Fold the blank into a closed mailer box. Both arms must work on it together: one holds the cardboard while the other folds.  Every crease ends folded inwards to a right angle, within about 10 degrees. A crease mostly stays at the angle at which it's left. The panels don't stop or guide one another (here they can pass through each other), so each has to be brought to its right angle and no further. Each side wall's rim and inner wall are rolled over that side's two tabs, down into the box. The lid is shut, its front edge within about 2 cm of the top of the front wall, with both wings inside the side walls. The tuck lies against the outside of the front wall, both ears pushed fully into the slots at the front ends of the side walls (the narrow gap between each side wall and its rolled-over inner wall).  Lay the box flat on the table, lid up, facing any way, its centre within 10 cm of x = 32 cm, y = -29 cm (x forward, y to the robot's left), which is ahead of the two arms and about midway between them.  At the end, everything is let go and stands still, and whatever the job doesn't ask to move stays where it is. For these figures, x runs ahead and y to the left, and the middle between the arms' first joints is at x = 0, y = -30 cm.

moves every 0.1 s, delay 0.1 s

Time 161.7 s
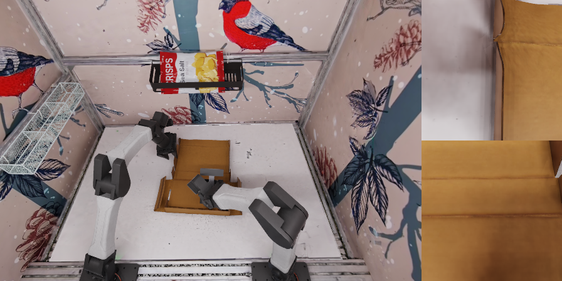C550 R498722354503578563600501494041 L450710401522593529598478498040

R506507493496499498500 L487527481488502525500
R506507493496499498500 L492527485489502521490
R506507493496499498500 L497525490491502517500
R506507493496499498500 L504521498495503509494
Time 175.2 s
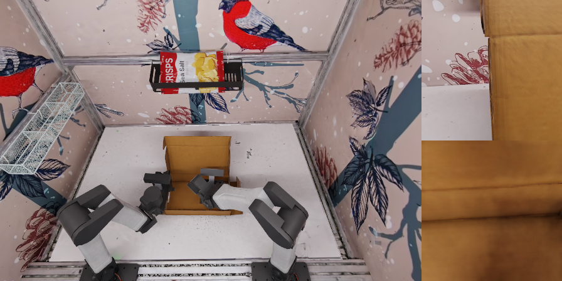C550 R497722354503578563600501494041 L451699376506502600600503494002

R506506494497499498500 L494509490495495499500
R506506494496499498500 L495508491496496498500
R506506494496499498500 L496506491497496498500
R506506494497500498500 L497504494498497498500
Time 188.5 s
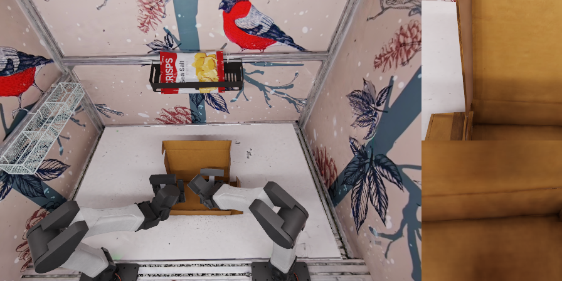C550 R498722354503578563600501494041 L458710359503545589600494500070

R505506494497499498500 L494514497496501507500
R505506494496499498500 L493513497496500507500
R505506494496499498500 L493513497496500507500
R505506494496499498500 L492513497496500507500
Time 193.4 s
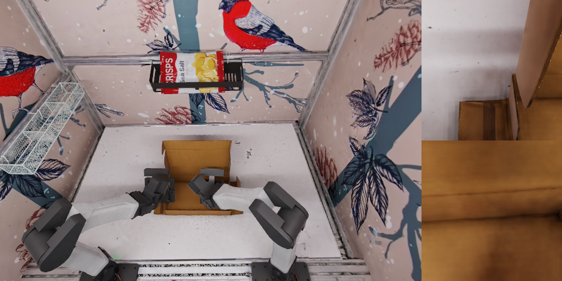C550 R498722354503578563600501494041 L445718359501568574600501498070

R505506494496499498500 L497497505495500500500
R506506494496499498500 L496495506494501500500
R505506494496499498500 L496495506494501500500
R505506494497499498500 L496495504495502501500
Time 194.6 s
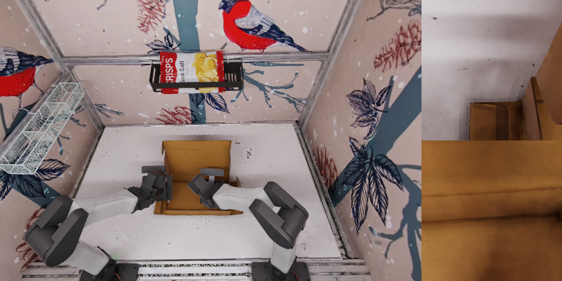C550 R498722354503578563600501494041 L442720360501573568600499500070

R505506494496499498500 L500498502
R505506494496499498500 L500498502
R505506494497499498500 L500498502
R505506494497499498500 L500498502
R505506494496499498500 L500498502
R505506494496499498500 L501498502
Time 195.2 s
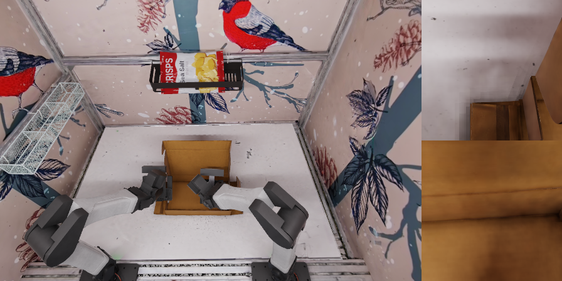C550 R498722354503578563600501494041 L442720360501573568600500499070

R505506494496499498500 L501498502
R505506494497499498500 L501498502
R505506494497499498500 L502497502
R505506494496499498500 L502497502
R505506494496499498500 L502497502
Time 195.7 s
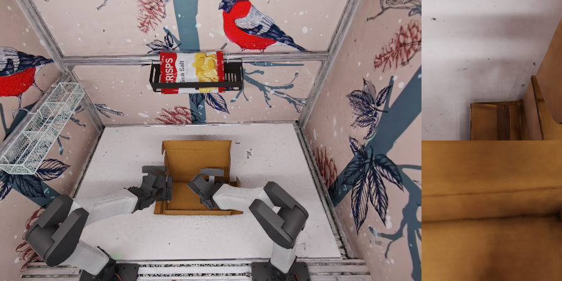C550 R498722354503578563600501494041 L442720360501573568600501498070

R505506494496499498500 L501498501
R505506494496499498500
R505506494497499498500
R505506494496499498500
R505506494496499498500 L498502498
R505506494496499498500 L496503498
R505506494497499498500 L496504498
R505506494497499498500 L495505498
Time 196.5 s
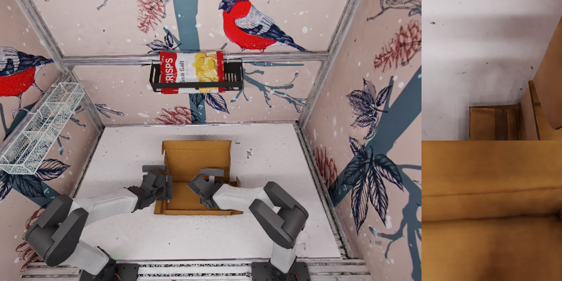C550 R498722354503578563600501494041 L442720361501573569600500498070

R505506494496499498500 L496505497
R505506494496499498500 L496506497
R505506494496499498500 L497507497
R505506494496499498500 L497507497
R505506494497499498500 L497507497
R505506494497499498500 L497507497
R505506494496499498500 L497507497
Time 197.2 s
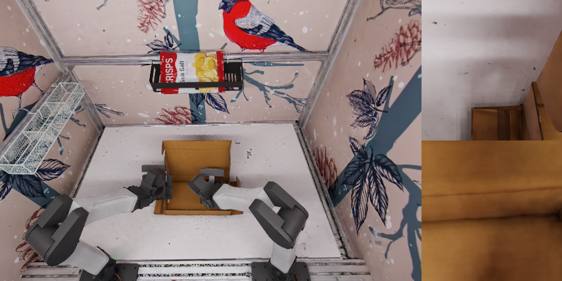C550 R498722354503578563600501494041 L442720361501573569600500499070

R505506494496499498500 L497507496
R505506494496499498500 L497506496
R505506494496499498500 L498503498
R505506494497499498500
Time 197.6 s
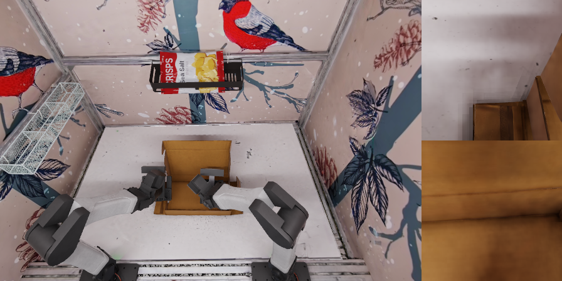C550 R498722354503578563600501494041 L441721361501573569600500498070

R505506494497499498500
R505506494496499498500
R505506494496499498500
R505506494496499498500
R505506494496499498500
R505506494497499498500
R505506494497499498500 L498500499
R505506494496499498500 L497500499
R505506494496499498500 L496500499
R505506494496499498500 L494500499
R505506494497499498500 L493500499
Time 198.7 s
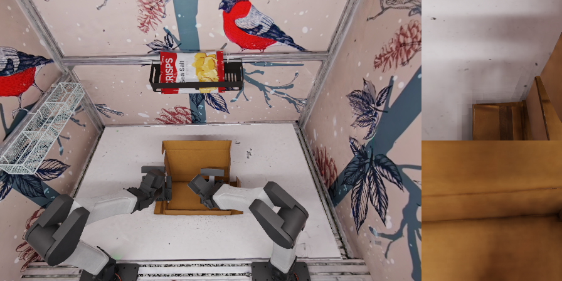C550 R498722354503578563600501494041 L441721361502573569600500498070

R505506494497499498500 L493500498
R505506494496499498500 L492499498
R505506494496499498500 L492499498
R505506494496499498500 L492499498
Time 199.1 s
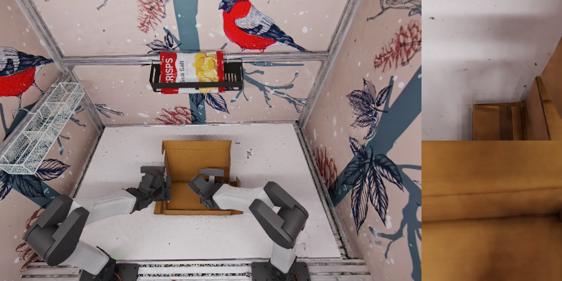C550 R498722354503578563600501494041 L441721361504573569600498497070

R505506494497499498500 L492499498500499503500
R505506494497499498500 L492499498500498503500
R505506494496499498500 L492499498500498503500
R505506494496499498500 L492499498500498503500
R505506494496499498500 L492499498500498503500
R505506494496499498500 L492499498500498503500
R505506494497499498500 L492499498500498503500
R505506494497499498500 L492499498500498503500
R505506494496499498500 L492499498500498503500
R505506494496499498500 L492499498500498503500
R505506494496499498500 L491499498500498503500
R505506494497499498500 L491499497500498503500
R505506494497499498500 L490498497500498503500
R505506494496499498500 L490498497500498503500
R505506494496499498500 L490498497500498503500
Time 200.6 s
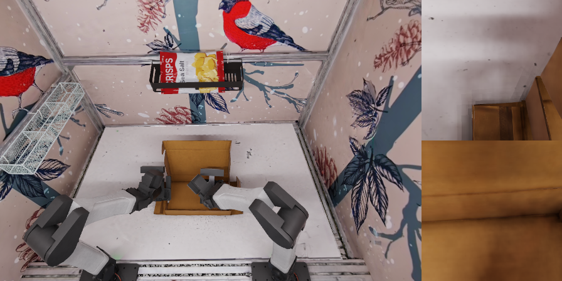C550 R498722354503578563600501494041 L441721361504573569600498497070

R505506494496499498500 L490498496500498503500
R505506494496499498500 L490497496499498503500
R505506494497499498500 L491497496499498503500
R505506494497499498500 L493497496499499503500
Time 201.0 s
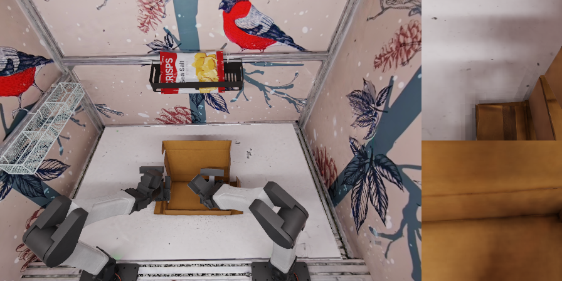C550 R498722354503578563600501494041 L440721361503573569600498497070

R505506494496499498500 L496497497
R505506494496499498500 L498497498
R505506494496499498500 L500498498
R505506494496499498500 L500499498
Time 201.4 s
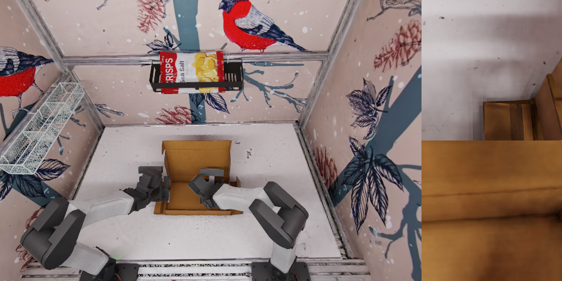C550 R498722354503578563600501494041 L439721360502573569600499498070

R505506494497499498500
R505506494497499498500
R505506494496499498500
R505506494496499498500
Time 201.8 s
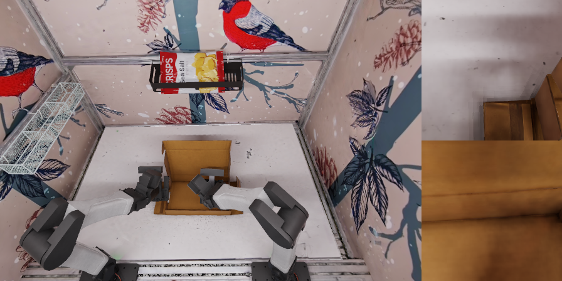C550 R498722354503578563600501494041 L439720360502573569600499498070

R505506494496499498500
R505506494496499498500
R505506494497499498500
R505506494497499498500
R505506494496499498500
R505506494496499498500
R505506494496499498500
R505506494496499498500 L500500500
R505506494497499498500 L502499500
R505506494496499498500 L504499501
R505506494496499498500 L507499502
R505506494496499498500 L508499504
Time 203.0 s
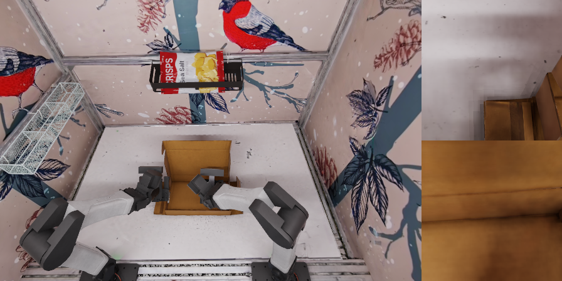C550 R498722354503578563600501494041 L438720359501573568600501498070

R505506494497499498500 L510500506
R505506494497499498500 L510501507
R505506494496499498500 L510503507501500497500
R505506494496499498500 L510504507502500497500
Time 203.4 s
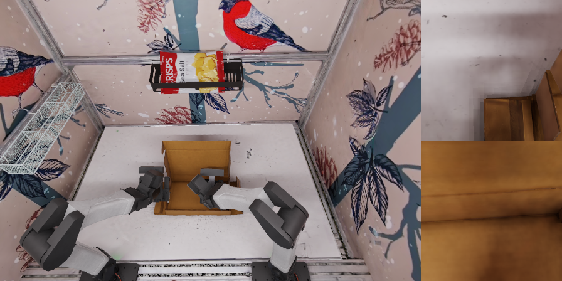C550 R498722354503578563600501494041 L439720359499574568600503498070

R505506494496499498500 L510504507502500497500
R505506494497499498500 L510504507502500497500
R505506494497499498500 L510505508502501496500
R505506494496499498500 L510504508502501496500
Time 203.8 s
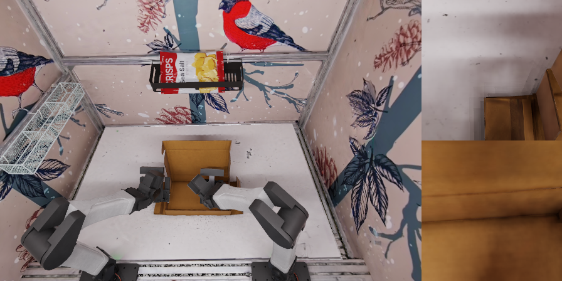C550 R498722354503578563600501494041 L439720359498574567600504499070

R505506494496499498500 L510504508502501496500
R505506494496499498500 L511503508502501496495
R505506494496499498500 L512503508502501496495
R505506494496499498500 L511503508502501496492
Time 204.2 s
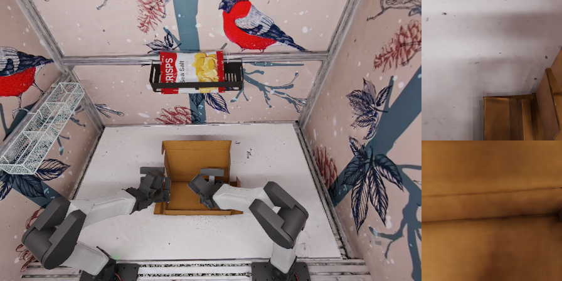C550 R498722354503578563600501494041 L439721359498574567600504499065

R505506494497499498500 L511502507501501496492
R505506494497499498500 L511502507501501496495
R505506494496499498500 L508502507501500497492
R505506494496499498500 L508502507501500497495
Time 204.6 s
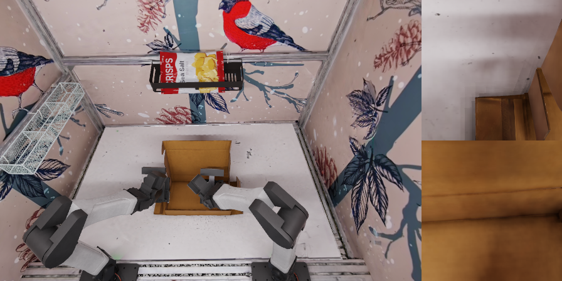C550 R498722354503578563600501494041 L441721359499574568600503498054

R505506494496499498500 L508502507501501497493
R506506494496499498500 L504502507
R505506494497499498500 L506502507501500497500
R505506494497499498500 L505502507
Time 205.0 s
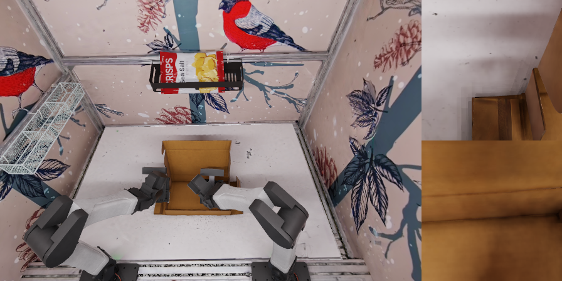C550 R498722354503578563600501494041 L441721359500574568600502498047

R505506494496499498500 L505502507
R505506494496499498500 L505502506
R505506493496499498500 L505502506
R505506494496499498500 L505502506
R505506494496499498500 L505502506
R505506494496499498500 L505502506
R505506494496499498500 L504502506
R505506494496499497500 L504501506
R505506494497499497500 L504502506
R505506494496499498500 L504501506
R505506493496499498500 L504501506502500498495
R505506493496499498500 L504501506502500498495
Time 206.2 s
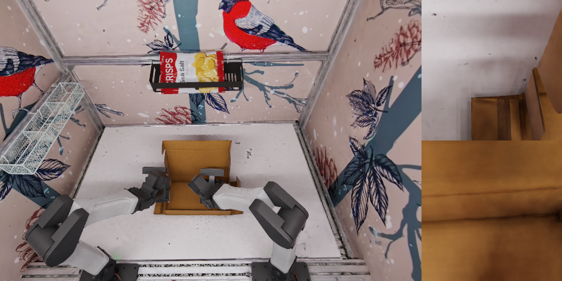C550 R498722354503578563600501494041 L442721359500574568600502498045

R505506493496499498500 L504501506501500498494
R505506493496499498500 L503501506501500498495
R505506493496499498500 L504501506502500498495
R505506493496499498500 L504501505501500498506
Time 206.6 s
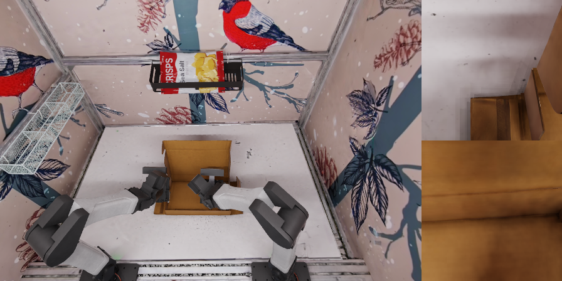C550 R498722354503578563600501494041 L442721359500574568600502498043

R505506493496499498500 L504501505
R505506493496499498500 L504501505
R505506493496499498500 L504501505
R505506493496499498500 L504501505
R505506493496499498500 L504501505
R505506493496499498500 L503501505
R505506493496499498500 L503501505
R505506493496499498500 L504501505
R505506493496499498500 L504501505
R505506493496499497500 L504501505
R505506493496499497500 L504501505
R505506493496499498500 L502500503501500497500
R505506493496499498500 L500499501501500496500
R505506493496499498500 L500498500501500495500
R505506493496499498500 L500497501501500494500
R505506493496499498500 L501495500502500492500
R505506493496499498500 L501493500502500491500
R505506493496499498500 L501490500502500490500
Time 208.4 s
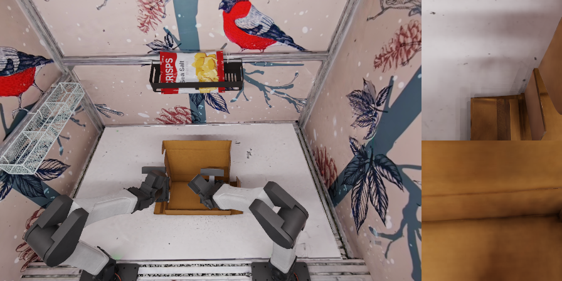C550 R498722354503578563600501494041 L442721359501574567600500498043

R505506493496499498500 L502488500502500489500
R505506493496499498500 L503487500502500488500
R505506493496499498500 L503486500502500488500
R505506493496499498500 L503487500502500489500
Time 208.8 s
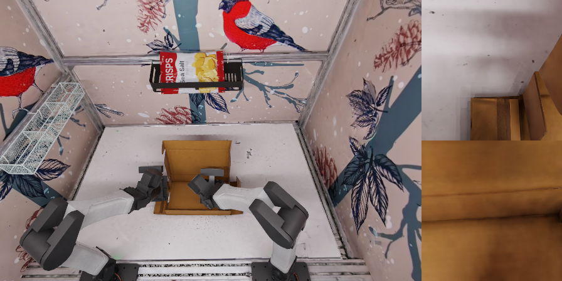C550 R498722354503578563600501494041 L442720359507574567600493498043

R505506493496499498500 L504487500503500490500
R505506493496499498500 L504488500503500491500
R505506493496499498500 L504489500503500491500
R505506493496499498500 L504490500503500492500
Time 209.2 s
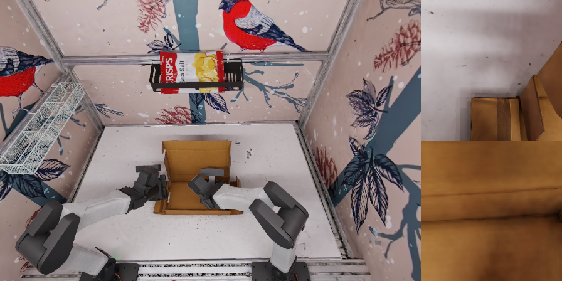C550 R498722354503578563600501494041 L442718359510574566599488498043

R505506493496499497500 L503491500503500493500
R505506493496499498500 L503491500503500494500
R505506493496499498500 L503492500503500494500
R505506493496499498500 L503492500503500495500
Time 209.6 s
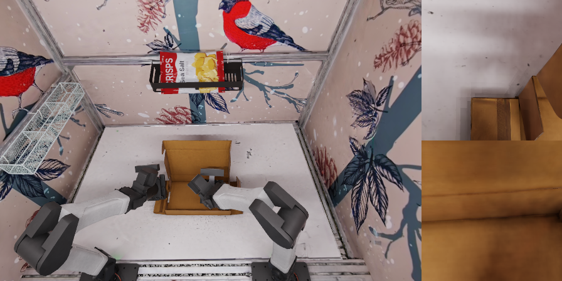C550 R498722354503578563600501494041 L442718359512574566599485498043

R505506493496499497500 L503493501503500496500
R505506493496499498500 L503495502502500497500
R505506493496499497500 L502497502
R505506493496499497500 L502498502
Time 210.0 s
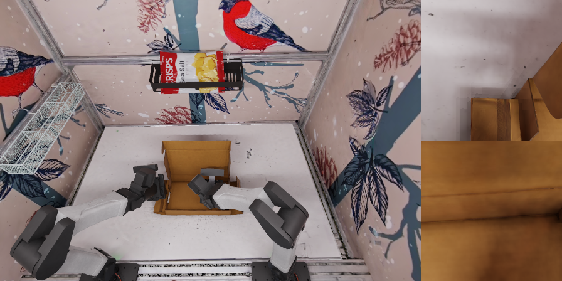C550 R498722354503578563600501494041 L442716359514572567598482499043

R505506493496499498500 L502498502
R505506493496499498500 L502498502
R505506493496499498500 L502498502
R505506493496499498500 L502498502
R505506493496499497500 L502498502
R505506493496499497500 L502498502
R505506493496499498500 L502498502
R505506493496499498500 L502498502
R505506493496499498500 L502498502
R505506493496499497500 L502498502
R505506493496499497500 L502498502
R505506493496499498500 L501498502
R505506493496499498500 L501498502
R505506493496499497500 L501498502
R505506493496499497500 L501498502
R505506493496499498500 L501498502
R505506493496499497500 L501498502501500500519
R505506493496499497500 L501498502501500500519
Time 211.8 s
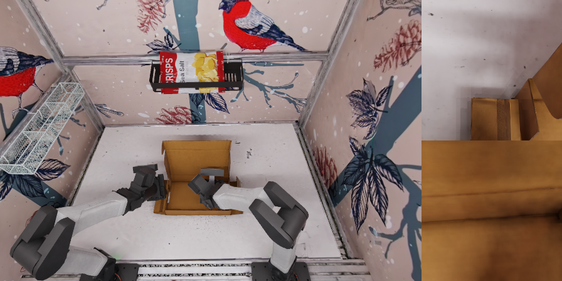C550 R498722354503578563600501494041 L442716359514572568598482499046

R505506493496499497500 L501499501501500500513
R505506493496499498500 L499502498
R505506493496499498500 L498503496
R505506493496499497500 L498504496
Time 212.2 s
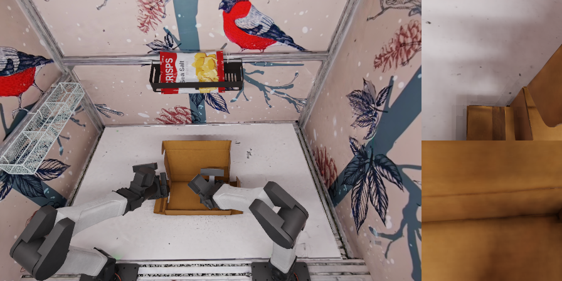C550 R498722354503578563600501494041 L443715360515570570598480498063

R505506493496499497500 L498504496
R505506493496499498500 L498504496
R505506493496499498500 L498504496
R505506493496499498500 L494505496498499504500
R505506493496499497500 L490506496498498507500
R505506493496499497500 L487506497498497511500
R505506493496499498500 L485507498498497515500
R505506493496499498500 L488506499498498516500
R505506493496499498500 L492505501499499517500
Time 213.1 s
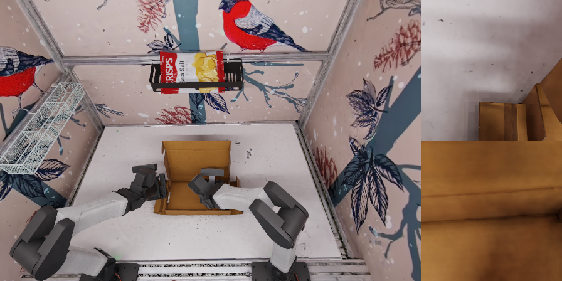C550 R498722354503578563600501494041 L440716359509571569599487502063

R505506493496499498500 L496504504499500517500
R505506493496499497500 L497504504499500517500
R505506493496499497500 L499504504498501514500
R505506493496499497500 L501503504499501512500
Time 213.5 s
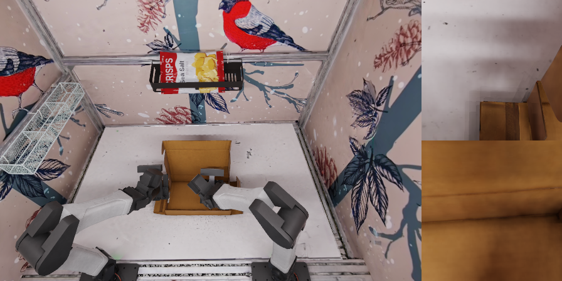C550 R498722354503578563600501494041 L440716359501572570600497502063

R505506493496499498500 L500504503498501509500
R505506493496499498500 L503504503498502506500
R505506493496499497500 L505504503498503504500
R505506493496499497500 L506503503499503503500
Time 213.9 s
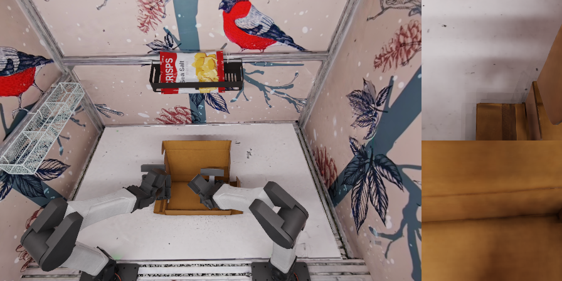C550 R498722354503578563600501494041 L441717360497572569600503501063

R505506493496499497500 L505503503499503503495
R505506493496499497500 L504502503499503503495
R505506493496499498500 L504502503499502503492
R505506493496499498500 L504502503499502503492
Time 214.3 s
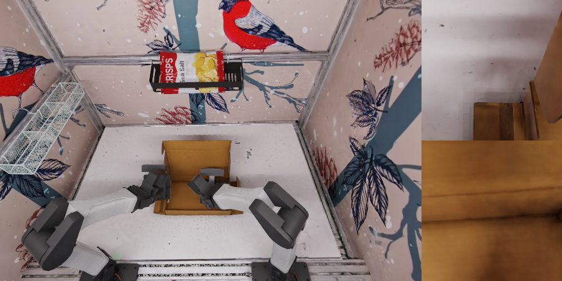C550 R498722354503578563600501494041 L442717360497572569600503501056

R505506493496499497500 L504502503499502503492
R505506493496499498500 L502502503499502503493
R505506493496499497500 L500501502499501502492
R505506493496499497500 L502500501500501500495
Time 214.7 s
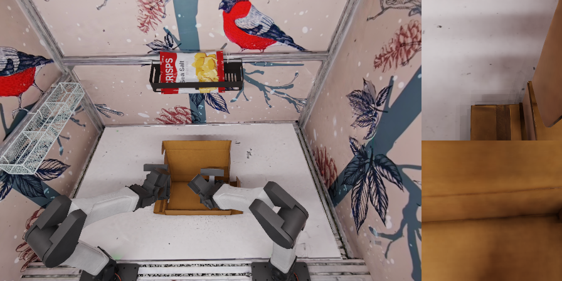C550 R498722354503578563600501494041 L442717360496573569600506500043

R505506493496499497500 L503500501500501500495
R505506493496499497500 L502500501500501499495
R505506493496499498500 L502499501500501499506
R505506493496499498500 L503499501
R505506493496499497500 L503499501
R505506493496499497500 L503499501
R505506493496499498500 L502499501
R505506493496499498500 L502499501
R505506493496499497500
R505506493496499498500
R505506493496499498500
R505506493496499497500
R505506493496499497500
R505506493496499498500
R505506493496499497500
R505506493496499497500
R505506493496499497500 L509499501501502494500
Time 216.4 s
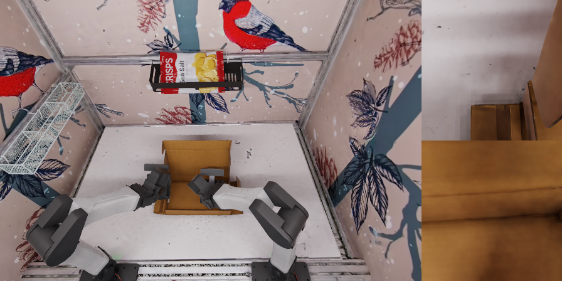C550 R498722355503578563600501494041 L442718361496573568600506499043

R505506493496499498500 L517497502501503488500
R505506493496499497500 L525495502500505480500
R505506493496499498500 L533492501500507472500
R504506493497499498500 L533488499501508466500
R503506493497499498500 L534484497502508461500
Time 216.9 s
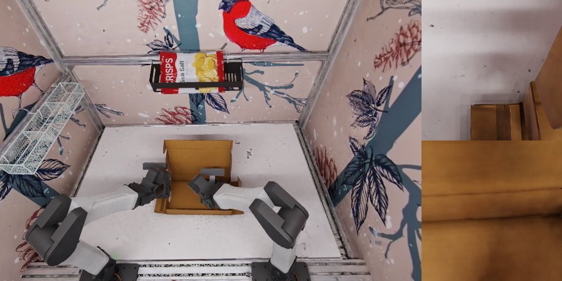C550 R499722355504578563600500493041 L443718362503574567600498498043

R502506493497498498500 L529482495502506462500
R502506493497498498500 L526482494501505464500
R502506493497498498500 L521484493501503469500
R502506492497498498500 L516486492500501472500
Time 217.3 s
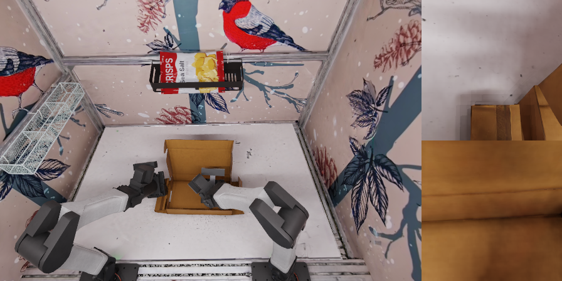C550 R499722355504578563600500493041 L443716362520572567597475497043

R502506493497498498500 L510490491499499480500
R502506493497498498500 L504494490498496486500
R502506493497498498500 L497498489497494495500
R502506493497498498500 L490502488496492502500
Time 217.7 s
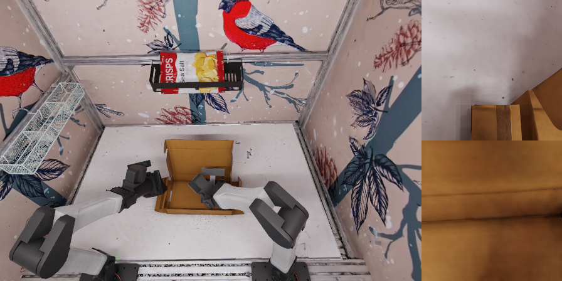C550 R499722355504578563600500493041 L443714362529568567593463497043

R502506492497498498500 L485504487495490510500
R502506493497498498500 L481504487495488518500
R502506493497498498500 L481501487495488524500
R502506492497498498500 L480501487496488528500
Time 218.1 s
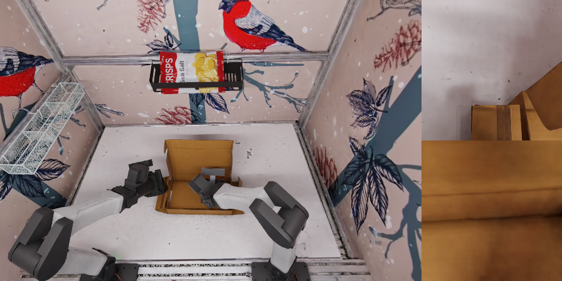C550 R499722355504578563600500493041 L445712362525569568595468498043

R502506492497498498500 L480502488496489530500
R502506493497498498500 L480503490497489532500
R502506493497498498500 L484503492498491530500
R502506493497498498500 L487503493499492528500
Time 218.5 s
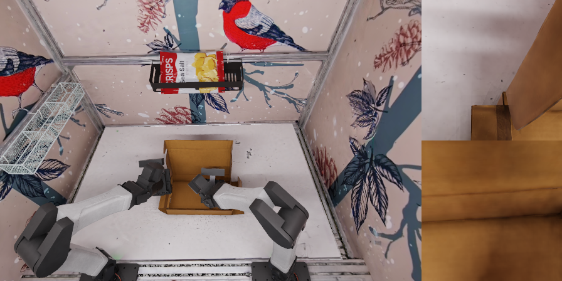C550 R499722355504578563600500493041 L449709361511572569599487499043

R502506493497498498500 L491503495499494523500
R502506493497498498500 L496503496499496519500
R502506493497498498500 L498503496499497513500
R502506493497498498500 L501503497500498509500
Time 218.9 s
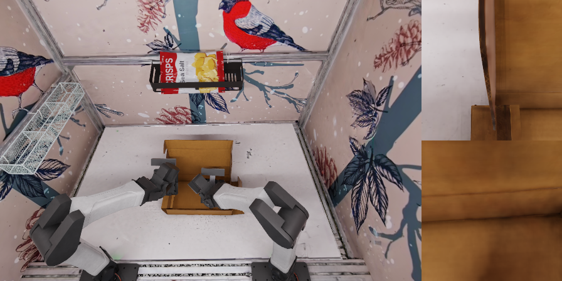C550 R499722355504578563600500493041 L453709361498573569600504498043

R502506493497498498500 L501503497500498506500
R502506493497498498500 L501503498500499504500
R502506493497498498500 L498503498500499503500
R502506493497498498500 L495503498500499503500
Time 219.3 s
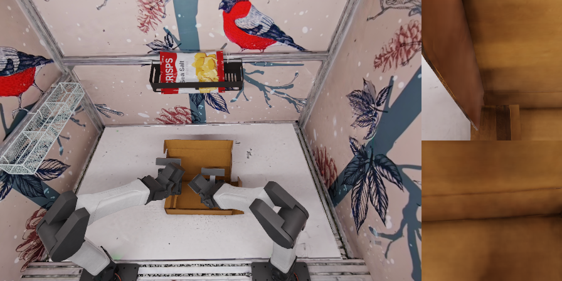C550 R499722355504578563600500493041 L455709361497573569600506497043

R502506493497498498500 L495503497500499503500
R503506493497498498500 L495503497500498503500
R502506493497498498500 L495503497500498503500
R502506493497498498500 L495503497500498503500
R502506493497498498500 L495503498500498503500
R502506493497498498500 L495503498500499503500
R503506493497498498500 L495503498500499503500
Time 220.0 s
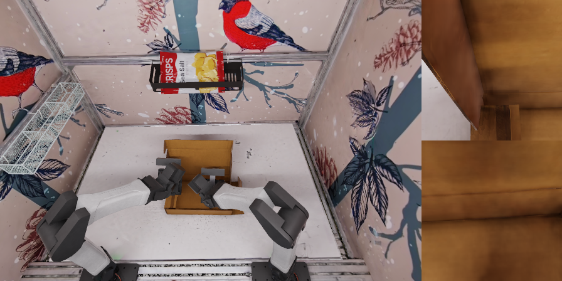C550 R499722355504578563600500493041 L455709361497572569600507497043

R503506493497498498500 L495503498499499503500
R503506493497498498500 L495503498
R502506493497498498500 L495503498
R503506493497498498500 L495503498
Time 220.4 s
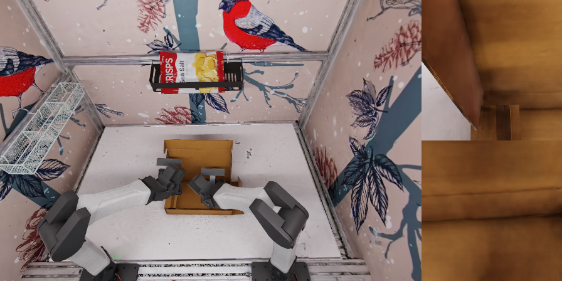C550 R499722355504578563600500493041 L455709361496572569600508498043

R503506493497498498500 L495503498
R502506493497498498500 L496503498
R502506493497498498500 L496503498
R503506493497498498500 L496503498
R502506493497498498500 L496503498
R503506493497498498500 L497502498
R503506493497498498500 L497502498
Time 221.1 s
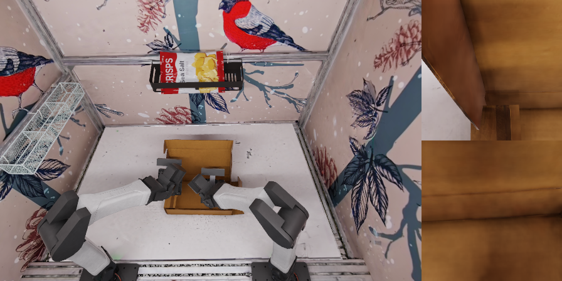C550 R499722355504578563600500493041 L455709361495572570600509498043

R503506493497498498500 L498502498
R503506493497498498500 L498502498
R502506493497498498500 L499502497
R502506493497498498500 L499502497
R502506493497498498500 L499502497
R503506493497498498500 L499502498499499500514
R502506493497498498500 L499502498499500500512
R502506493497498498500 L500501499499500499508
R502506493497498498500 L505496505503500497500
